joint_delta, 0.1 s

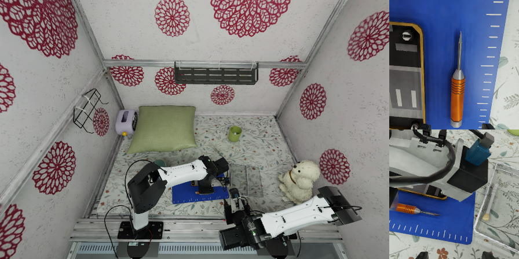R joints 102 72 42 -60 57 85, 98 -97 129, 83 17 -54, 25 -97 8, 42. L joints -60 106 78 -61 -1 24, 174 9 66, 5 -1 -100, -99 -10 -4, 42. Camera -132 71 868, 66 -1 -75, 0 -100 2

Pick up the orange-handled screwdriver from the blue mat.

R500500500500500500501 L494562518507500500501
